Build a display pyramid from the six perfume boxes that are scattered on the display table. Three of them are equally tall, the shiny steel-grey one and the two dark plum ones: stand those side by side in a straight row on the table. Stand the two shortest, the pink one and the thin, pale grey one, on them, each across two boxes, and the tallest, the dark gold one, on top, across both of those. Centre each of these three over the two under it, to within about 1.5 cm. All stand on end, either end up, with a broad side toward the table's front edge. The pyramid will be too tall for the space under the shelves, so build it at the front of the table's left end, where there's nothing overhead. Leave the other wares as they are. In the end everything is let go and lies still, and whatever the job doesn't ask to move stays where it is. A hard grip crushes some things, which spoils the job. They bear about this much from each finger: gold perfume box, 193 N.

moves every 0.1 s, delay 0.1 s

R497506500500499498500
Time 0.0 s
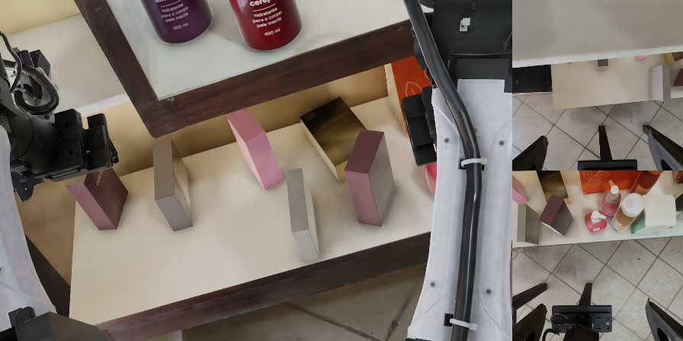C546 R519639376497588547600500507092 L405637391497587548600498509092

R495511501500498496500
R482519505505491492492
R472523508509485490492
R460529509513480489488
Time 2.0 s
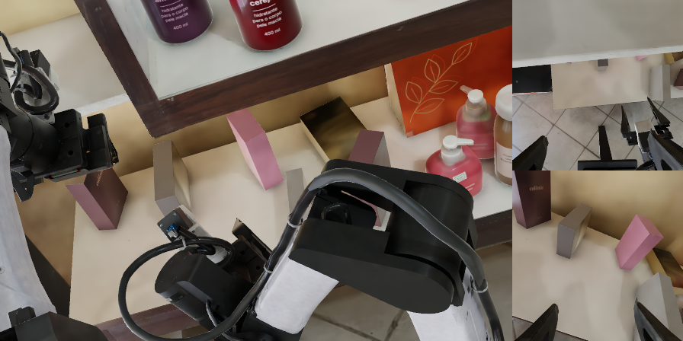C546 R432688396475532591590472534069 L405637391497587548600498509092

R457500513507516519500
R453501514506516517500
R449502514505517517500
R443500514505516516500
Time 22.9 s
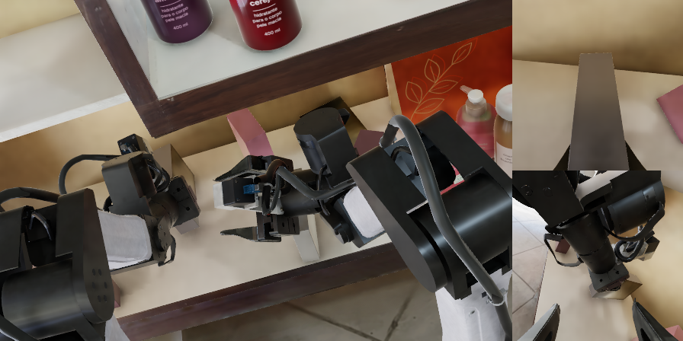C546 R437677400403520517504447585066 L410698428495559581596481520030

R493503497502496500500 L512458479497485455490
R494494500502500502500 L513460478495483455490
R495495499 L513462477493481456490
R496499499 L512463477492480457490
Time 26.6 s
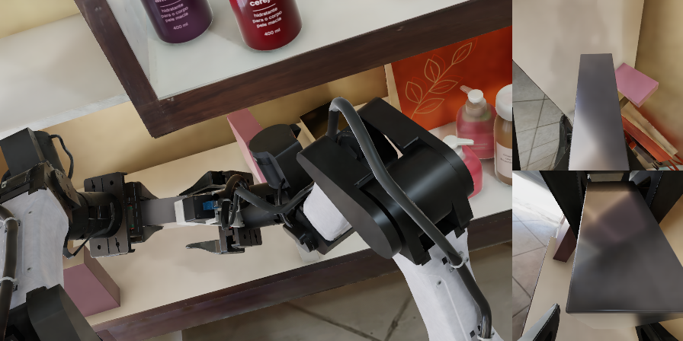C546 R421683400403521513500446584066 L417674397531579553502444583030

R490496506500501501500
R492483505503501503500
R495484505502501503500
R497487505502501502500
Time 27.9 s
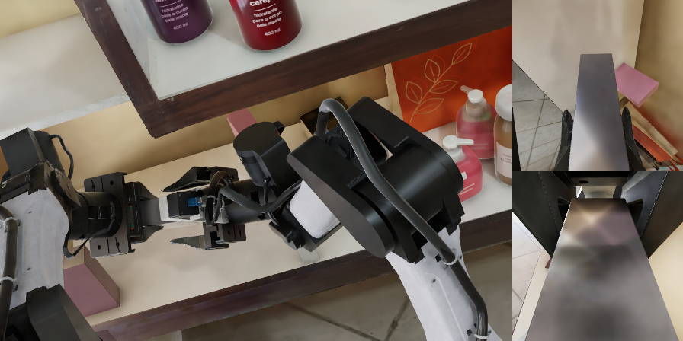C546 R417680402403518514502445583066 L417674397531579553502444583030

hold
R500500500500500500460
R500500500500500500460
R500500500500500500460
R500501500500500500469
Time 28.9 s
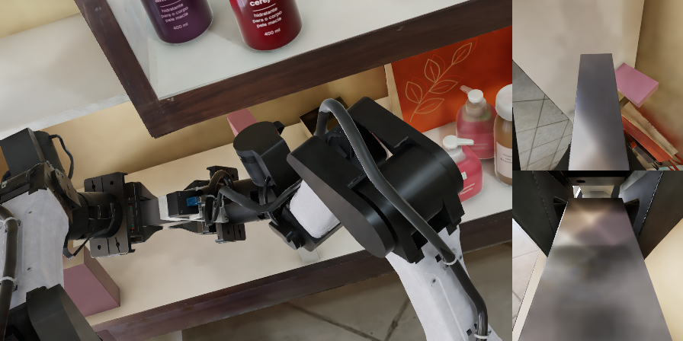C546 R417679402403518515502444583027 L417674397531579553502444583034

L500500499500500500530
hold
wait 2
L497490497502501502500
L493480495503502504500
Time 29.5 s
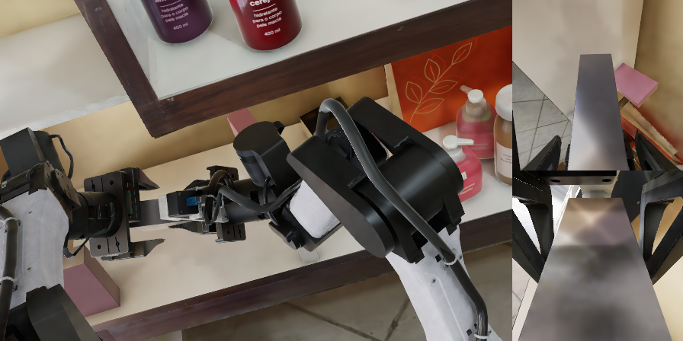C546 R417679402403518515503444583027 L417674397531579553502443582067

R498501497498498500490 L489466485504504505500
R496502495497496500490 L486452480507506506500
R491508492490494499490 L479453478509511511500
R487515490484493497490 L474460479509516515500
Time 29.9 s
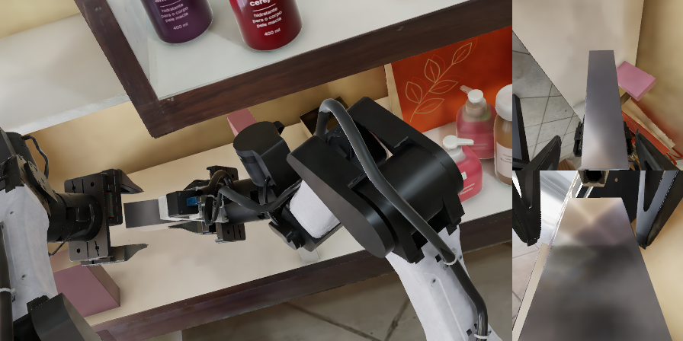C546 R417680402403518514502445584028 L413666391530580552504445583067

R479522488476492493490 L465479487509519520500
R473524486471491491490 L459494496510522524500
R469521486470491490490 L460506499507520522511
R469518485471492490490 L463508498506519520511
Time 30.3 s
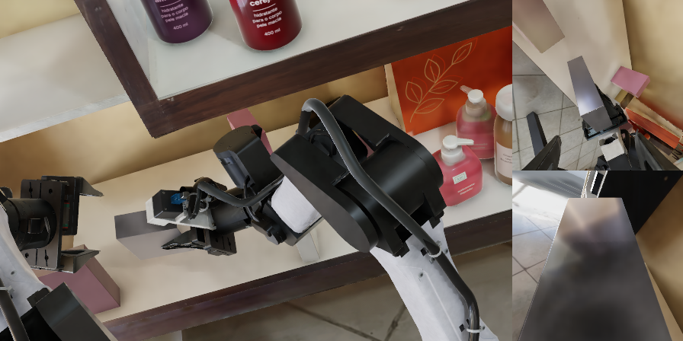C546 R411688399405530502492469595028 L401661386524580554524441577069

R473513487476493492490 L469505499504514516514
R476510489481494494490 L474503499503511513509
R483506492486495497490 L481501500502507510510
R488504494490495498490 L485498501501505508506
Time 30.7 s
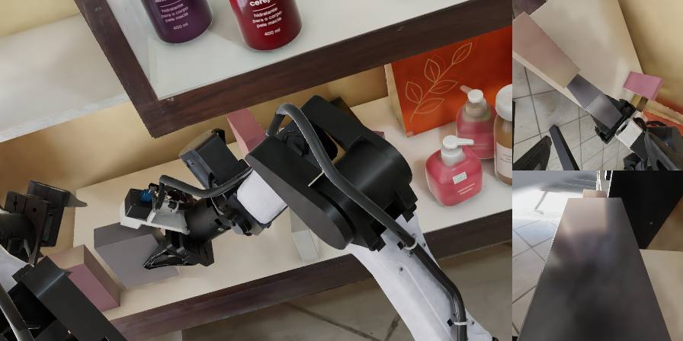C546 R403694395408538489486493599028 L392664385521581554540442571086

R495507495493498497490 L494493503504504504500
R499510496496501496490 L500488505507503501500
R500509497497501497490 L501489504506502501500
R501509497497501497490 L501490504505502501500
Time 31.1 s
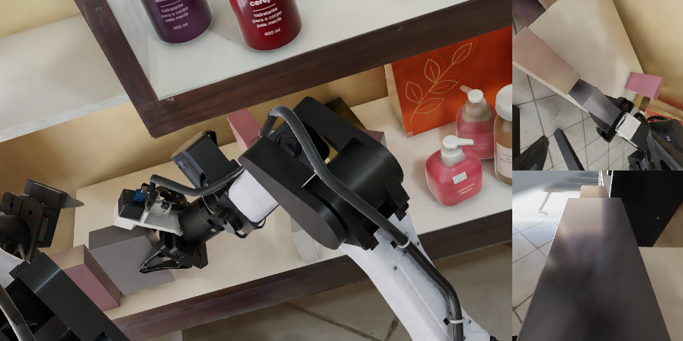C546 R401695395409540487486499599028 L391664386521580555544441568090

R502507497497500498490 L500491503504501502500
R502507496497500498490 L499492502503501502500
R502507496497499498490 L499492502503501502500
R502507496497499498490 L499493501503501502500
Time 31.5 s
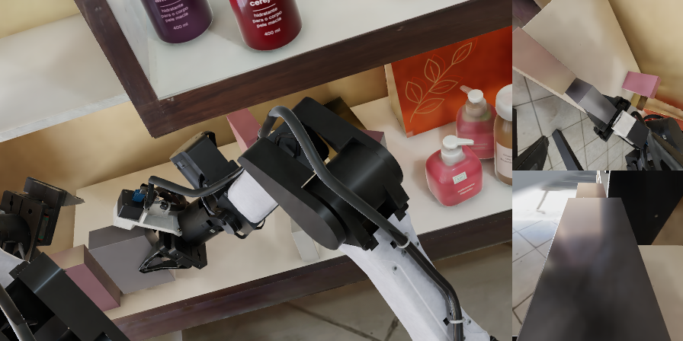C546 R401695395410541489487499599028 L391663386522579557544440567090

R502506496 L499493501503500502500
R501504497 L499494501
R501504497 L499495501
R500503497 L499498501
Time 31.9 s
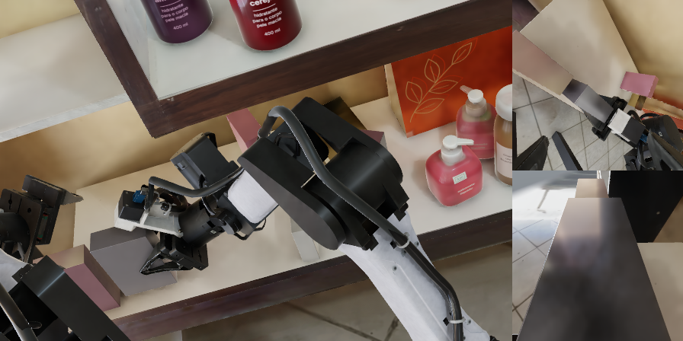C546 R401696395410542488487500599028 L391662386521578558545439565090

R500502497
R500500497
hold
hold
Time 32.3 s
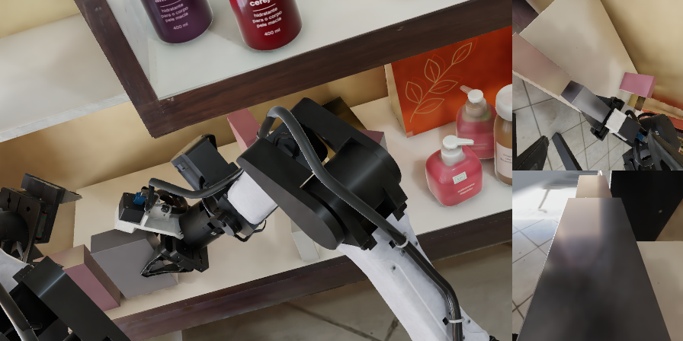C546 R401697394410542487486501599028 L391661387521578559546439565090

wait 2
R495495505502501502490
R489491509504501504490
R486491509504501504490
R485493508504501503490
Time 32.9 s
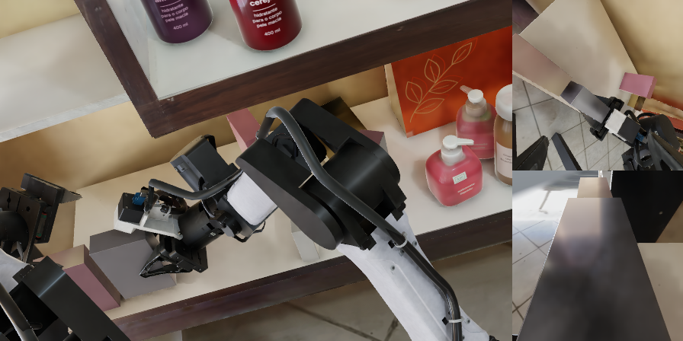C546 R400697394410541487486501599028 L391661387521578559545439565090

R488494508504500503490
R491496508504500503490
R497502504502501501490
R500507500500501499490
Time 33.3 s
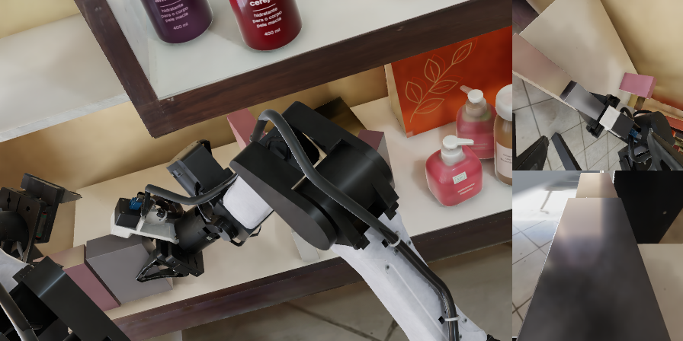C546 R399699394410541486485501599028 L391661387521578559545439565090

R500505500
R501504501
R501504501
R501503502
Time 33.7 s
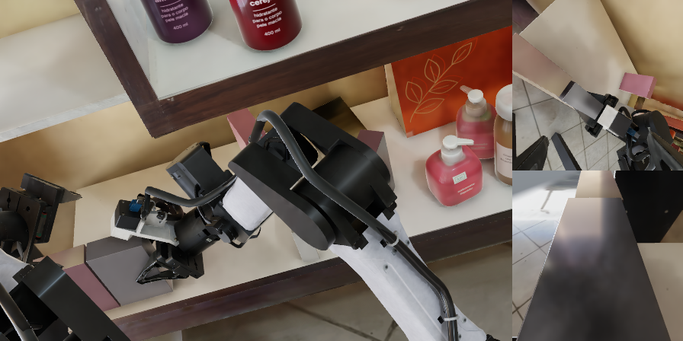C546 R398699393410541485485502599028 L391661387521578559545439565090

R501503502
R501503502
R501503502
R501503502
R500502502
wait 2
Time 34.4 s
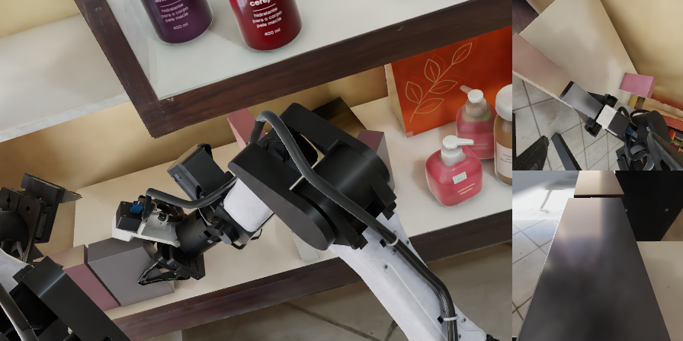C546 R399700393410542486485502599028 L391661387521578559545439565090

hold
R500500501500501500534
R500500501500501500534
R501501500500500499526
R502502500
R501502500
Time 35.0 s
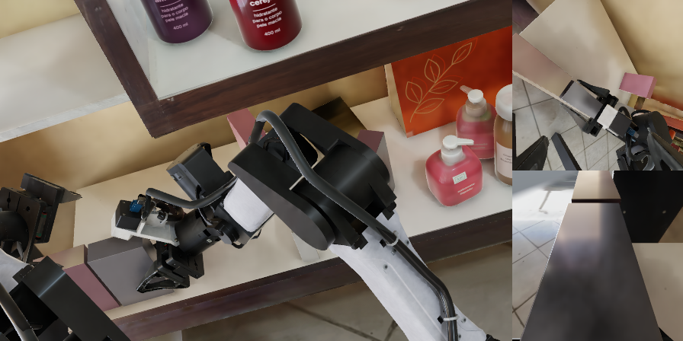C546 R398700394410541486486501599061 L391661387521578559545439565090

hold
R510490501503498502500
R519479502505496504500
R536475511505501501500
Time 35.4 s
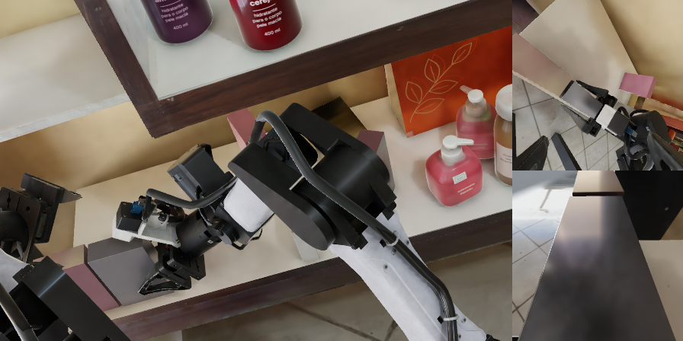C546 R400701393411543485485502599061 L391661387521578559545439565090

R549469524505507499500
R553470529501523494500
R550477527497535489500
R544484517494543487500
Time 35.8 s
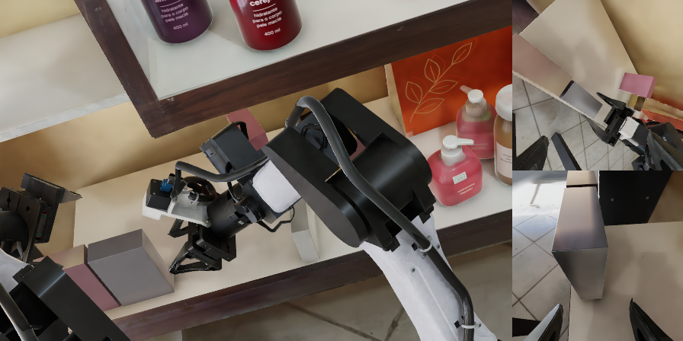C546 R414695398412548496497503600061 L391661387521578559545439565090

R541488512493547487500
R544490510493551489505
R546488510494554491505
R550484513497556494506
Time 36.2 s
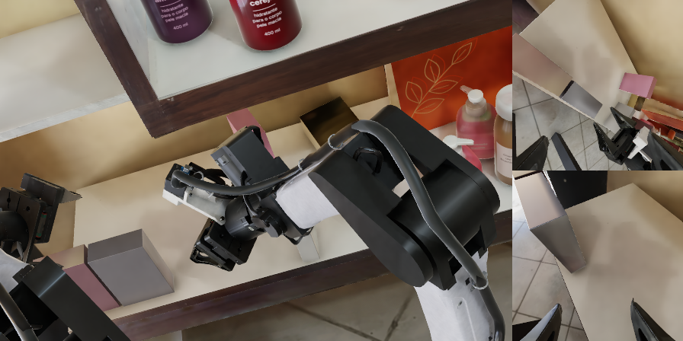C546 R427692398426561528540506591064 L391661387521578559545439565090

R553480515500558497500
R556477514504558500500
R558475513506558502500
R560475511510558505500
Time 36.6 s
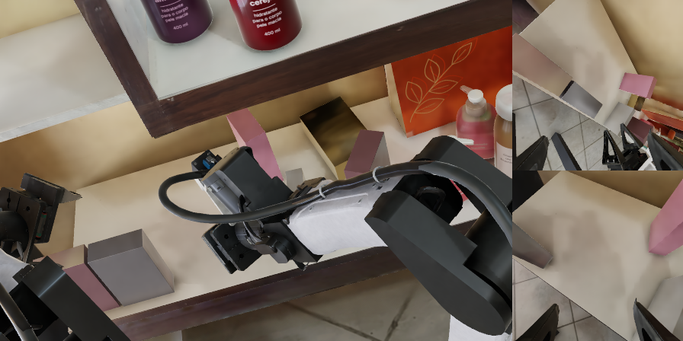C546 R441688398453566558580504560068 L391661387521578559545439565090

R561474509513558507500
R565476506517556508500
R567475504521555508500
R566480502523549505500
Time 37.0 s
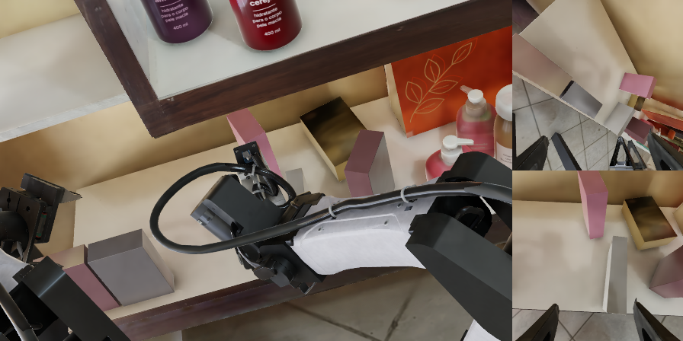C546 R457684397489561579599500513068 L391661387521578559545439565090

R562484500525544502500
R553488499523534499500
R545491498521526497500
R534492499516518497500
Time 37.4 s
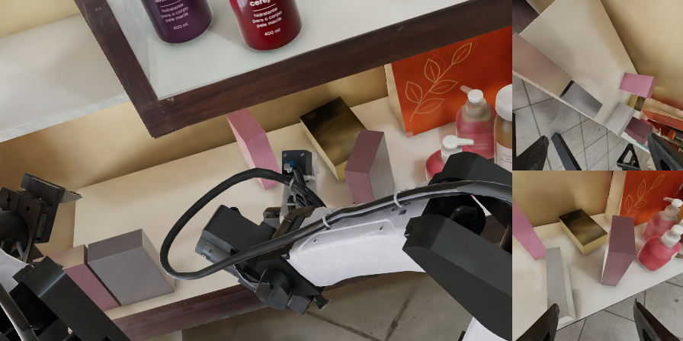C546 R474682396524547585597497474068 L391661387521578559545439565090

R526493499512513497500
R511488501511507501500
R501483503510504505500
R499485503508503504500
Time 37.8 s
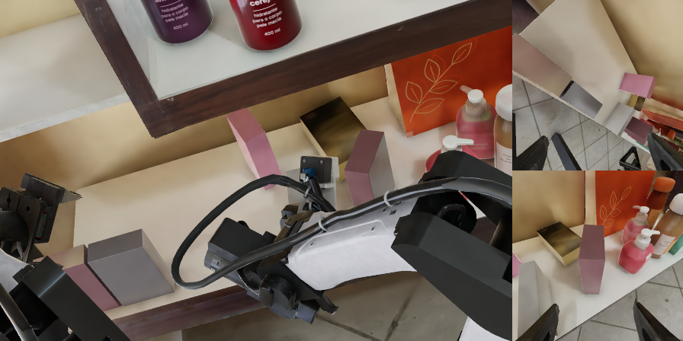C546 R480681395534539586593497464068 L391661387521578559545439565090

R499487502507502503500
R499487502506502503500
R499488502506501502500
R499488502505501502500
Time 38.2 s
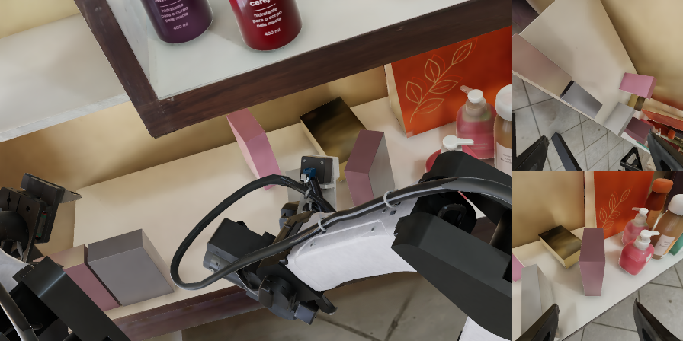C546 R480681395534537586593500463068 L391661387521578559545439565090

R500489502505501502500
R500490501504501501500
R500492501503501501500
R499495501
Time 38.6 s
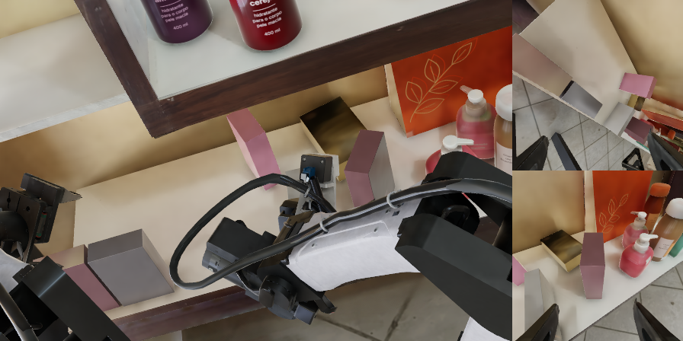C546 R480679396535535587593501462068 L391661387521578559545439565090

R499496501
R499497501
hold
hold
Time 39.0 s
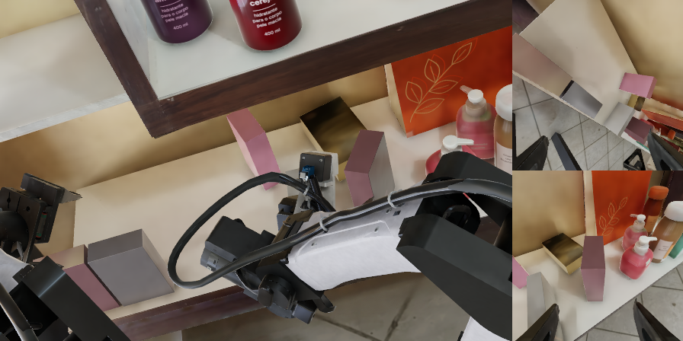C546 R480678396535534587592503462068 L391661387521578559545439565090

hold
hold
R505509501496498495500
R510517502491497491500
R511522507490495489500
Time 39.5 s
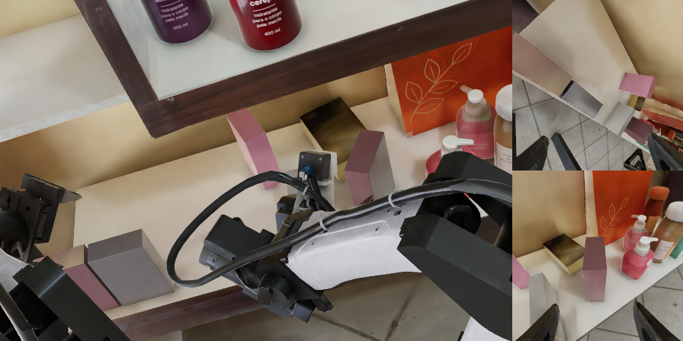C546 R479677396534534588593503463068 L391662387521578559545439565090

R513527512489495489500
R515531519489495489500
R516535523489496489500
R519538524489496489500
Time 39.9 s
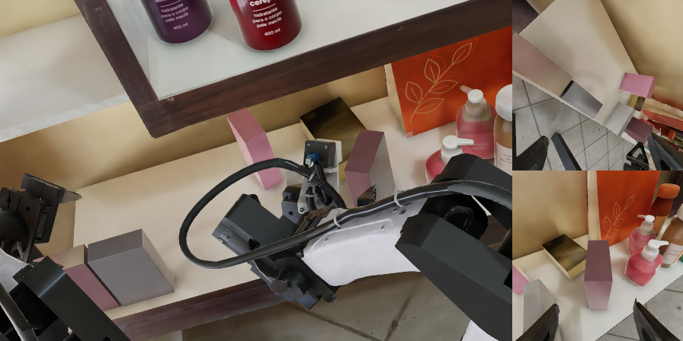C546 R481680403533535588593504463068 L391662387521578559545439565090

R519540523489496489500
R520536520490496490500
R519534517491497491500
R517530511491498493500
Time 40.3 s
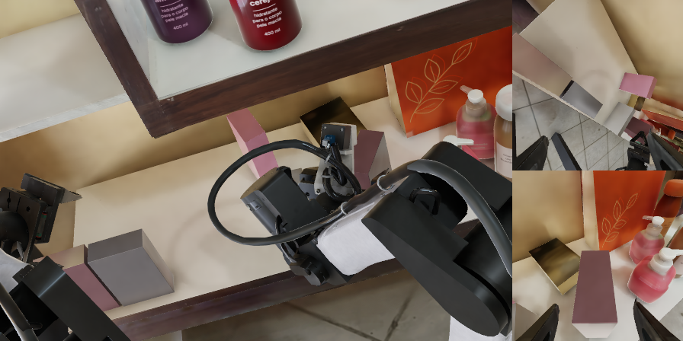C546 R486685413535535587593502462068 L391662387521578559545439565090

R514527506491498494500
R504510504497498499500
R495494504503499503500
R495495503503499502500
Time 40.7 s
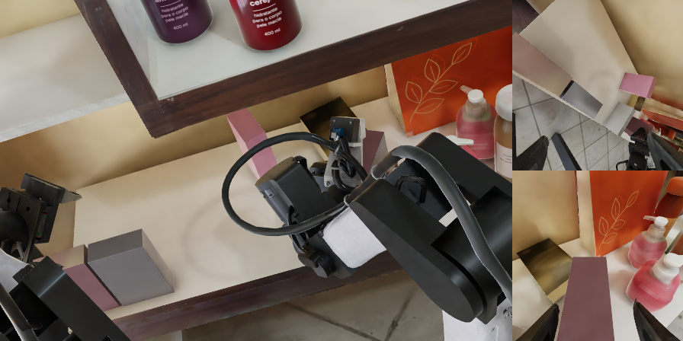C546 R489687416536536586592500461068 L391662387521578559545439565090

R497496503
R498498502
R498499501
R498499501
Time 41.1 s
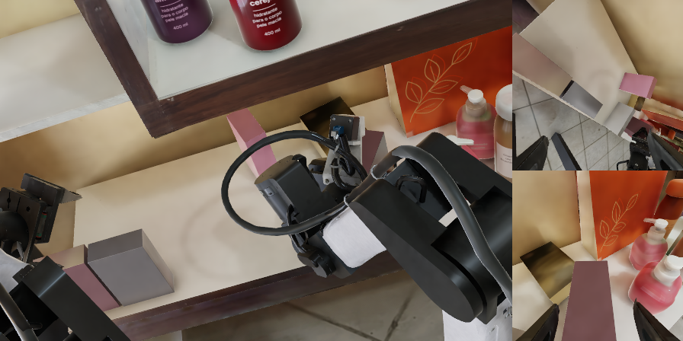C546 R488686417536534587592502461068 L391662387521578559545439565090

R498499501
R498500501
hold
hold
hold
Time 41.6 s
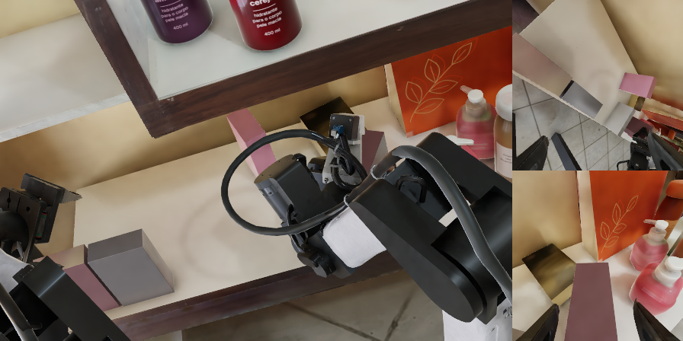C546 R488685417536534587592503461068 L391662387521578559545439565090

hold
hold
hold
hold
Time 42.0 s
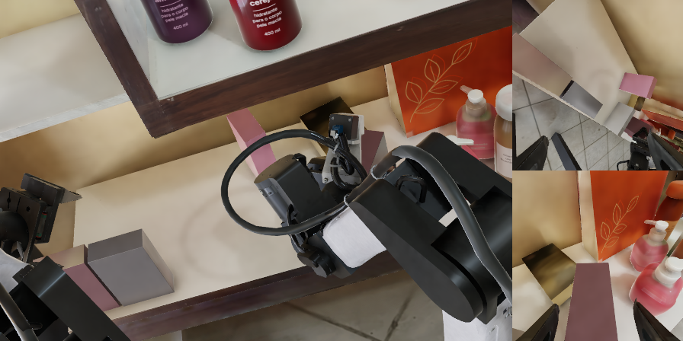C546 R488685417536534587592503461068 L391662387521578559545439565090

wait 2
R500502500499500500460
R500502500499500500460
R500501500499500500460
R500502500499500500467
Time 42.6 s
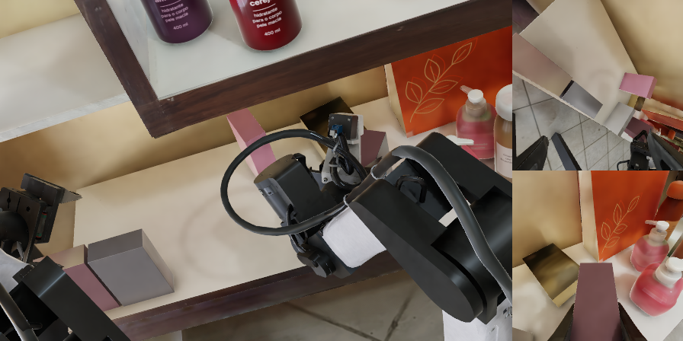C546 R488685417535534587592503462031 L391662387521578559545439565090

R500501500499500500471
R500501500500500500471
R500501500500500501471
R498495501498496496490
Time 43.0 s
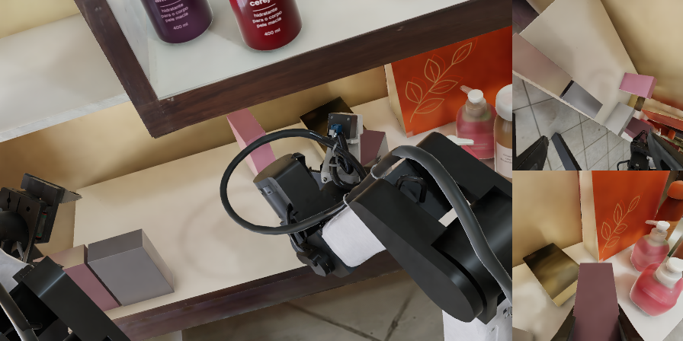C546 R488685417535534587592502462029 L391662387521578559545439565090

R496488503496492492490
R494490499494482485490
R493492495495474481490
R486486490501466477490
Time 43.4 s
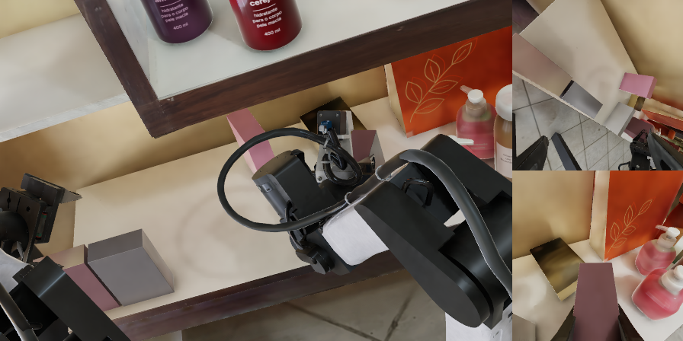C546 R485684417527536589596494473029 L391662387521578559545439565090

R482483487505462474490
R475477486510459472490
R471474485514458472490
R466473483518457473490
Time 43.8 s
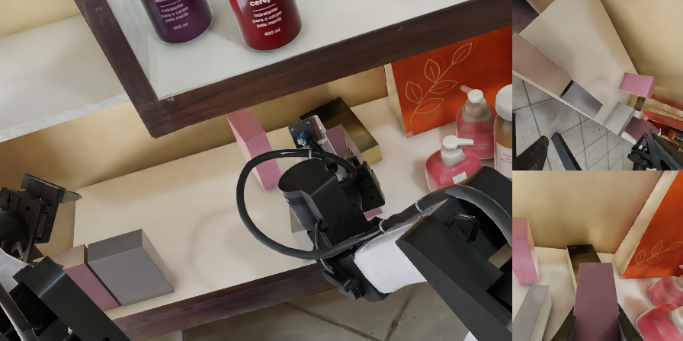C546 R478678414497526596597476509029 L391662387521578559545439565090

R461473480521457474490
R453471478523455479490
R448469476524454483490
R444469474522453489490
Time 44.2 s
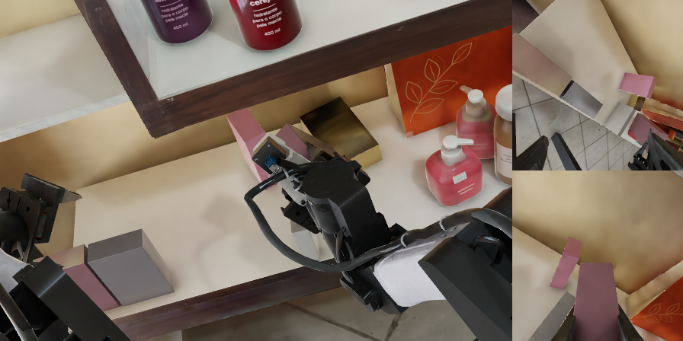C546 R465669411461512591578452540029 L391662387521578559545439565090

R442469472519452493490
R443481474509452497490
R446487475501453501490
R451502476491455501490
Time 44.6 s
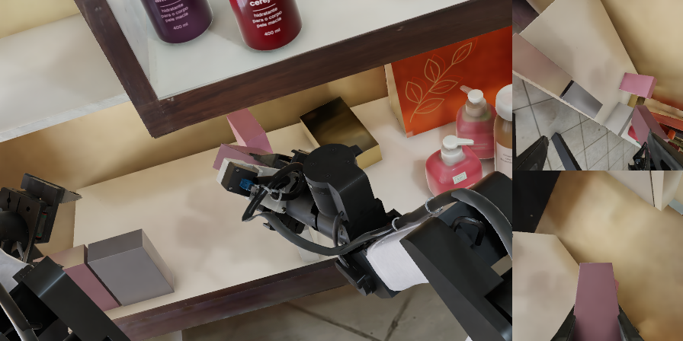C546 R448666405425509565550443565029 L391662387521578559545439565090

R456514476484457500490
R462515479479460500490
R466512483476464500490
R468505485477468500490
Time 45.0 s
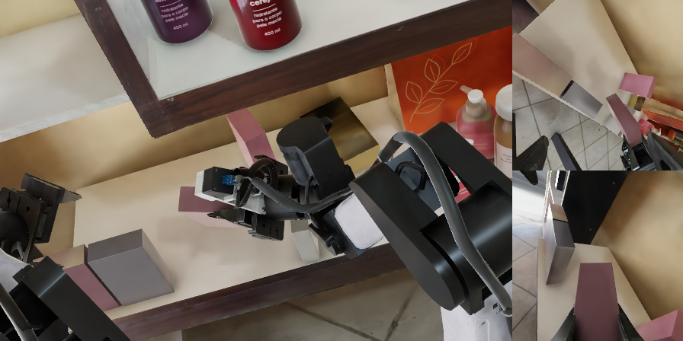C546 R433676400407524526516462591029 L391662387521578559545439565090

R468499485478471500490
R473493488483476501490
R478489491487481502490
R484486493493486504490
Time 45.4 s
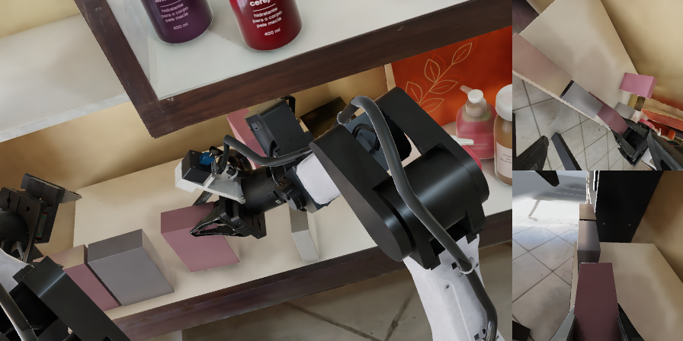C546 R424682398406533495492492599030 L391662387521578559545439565090

R488487494496489504490
R494493494497495502490
R497500495497499500490
R499499495
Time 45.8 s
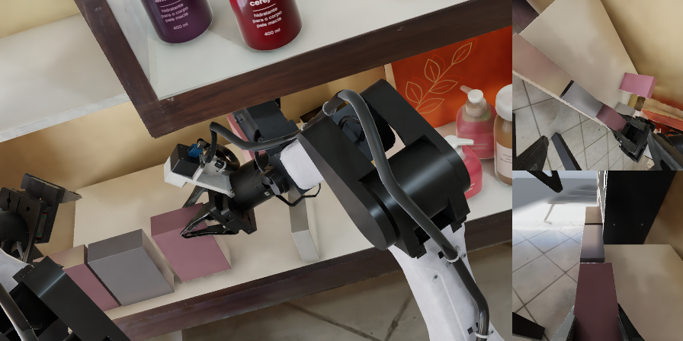C546 R421682398407533487486500599030 L391662387521578559545439565090

R500499496
R500498496
R500498495
R500498495
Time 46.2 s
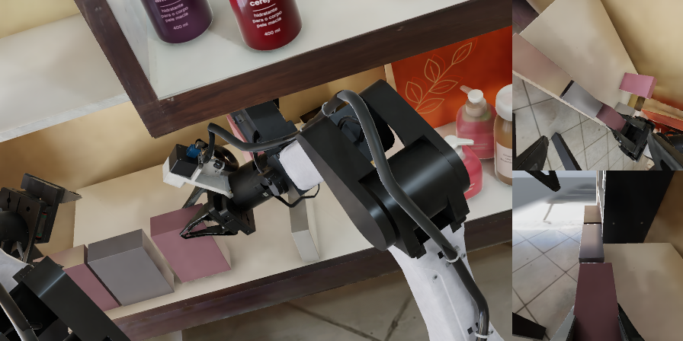C546 R421682398407534488487501599030 L391662387521578559545439565090

R500498495
R501498495
R501499495
R501499496
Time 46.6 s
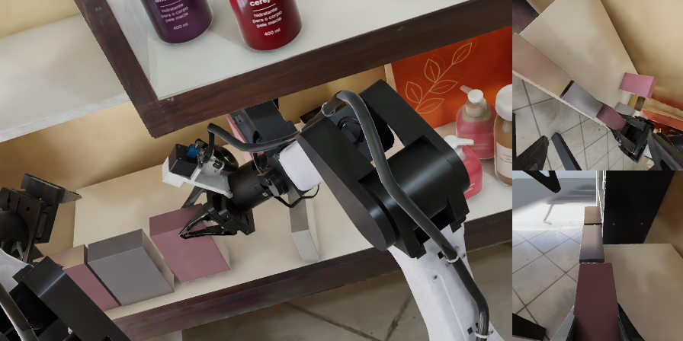C546 R421682398407533487487501599030 L391662387521578559545439565090

R500498497
R500498498
R500498499
R500498499
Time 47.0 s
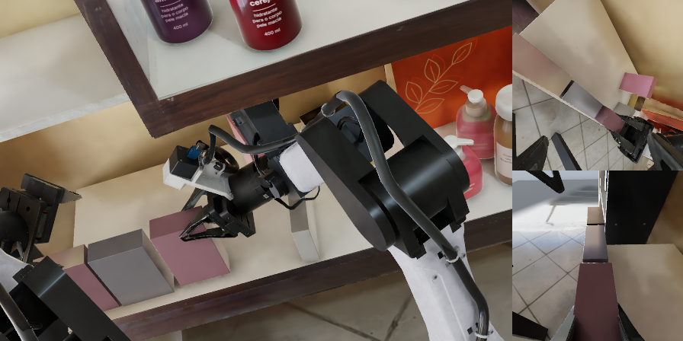C546 R421682397407533486486502599030 L391662387521578559545439565090

R500498500
R500498500
R500498500
R500498500
R500498500
R500498501
R500498500
R500498501
R500498501
R500498501
R500498500
R500498500
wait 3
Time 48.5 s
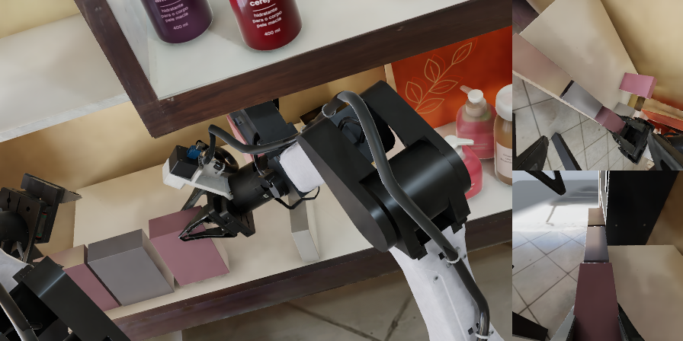C546 R421682397406532486486502599030 L391662387521578559545439565091

hold
R497502503
R493504504500501499490
R490502506502501500490
R488500508503501501490
R492506506502500500490
R496513503500500499490
